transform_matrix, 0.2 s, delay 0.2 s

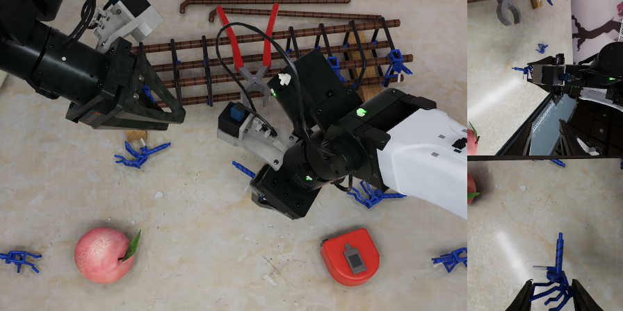R 287 -46 86, 15 39 -91, 86 -51 -8, 44. L 307 73 229, -11 -78 -62, -21 -59 78, 30. Camera 4 -2 710, 47 0 -88, -1 -100 -1
right matrix: 0.494 0.856 0.151 0.287 0.765 -0.511 0.393 -0.046 0.413 -0.079 -0.907 0.086; gripper: 0.044
left matrix: 0.972 -0.208 -0.108 0.307 -0.212 -0.589 -0.780 0.073 0.099 0.781 -0.616 0.229; gripper: 0.030

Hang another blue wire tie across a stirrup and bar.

right matrix: 0.224 0.952 0.210 0.268 0.759 -0.306 0.575 -0.068 0.611 0.030 -0.791 0.136; gripper: 0.028
left matrix: 0.971 -0.212 -0.108 0.319 -0.215 -0.590 -0.778 0.048 0.101 0.779 -0.619 0.217
